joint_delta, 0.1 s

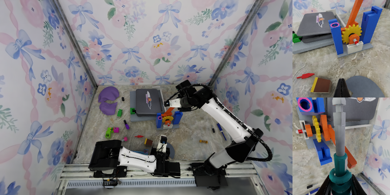R joints 34 91 98 -70 13 -63, 323 -130 272, 48 7 -88, 88 5 48, 31. L joints -94 95 56 -41 -65 -73, 131 -4 143, 90 -14 -42, -20 -98 -9, 0. Camera -116 85 900, 62 -1 -78, -1 -100 0

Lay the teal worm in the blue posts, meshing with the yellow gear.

R561515413616542554487 L480490458567402477500
